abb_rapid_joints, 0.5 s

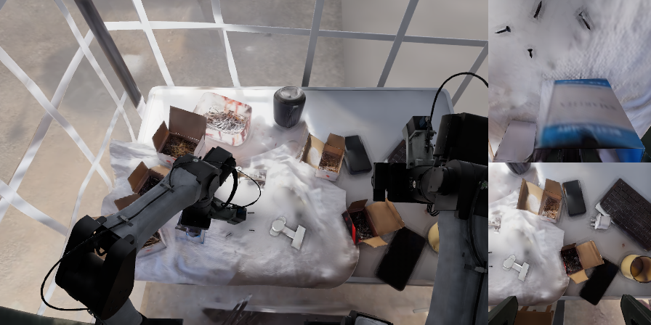R joints -14 77 97 -84 -5 -11, 272 -301 303, 45 -2 -89, -2 -100 1, 92. L joints -31 103 74 -68 -9 64, 270 121 77, -1 18 -98, -100 8 2, 14. Camera -6 -19 903, 47 2 -88, 2 -100 -2
T_ROB_R: MoveAbsJ [-13.9,76.6,97.0,-83.8,-5.2,-11.5], vmax, fine, tool0;
T_ROB_R: g_MoveTo 92.2;
T_ROB_L: MoveAbsJ [-30.6,102.6,74.4,-67.5,-8.7,63.6], vmax, fine, tool0;
T_ROB_L: g_MoveTo 14.0;

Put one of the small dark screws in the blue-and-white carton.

T_ROB_L: MoveAbsJ [-31.2,101.7,79.6,-73.4,-8.6,63.5], vmax, fine, tool0;
T_ROB_L: g_MoveTo 14.3;
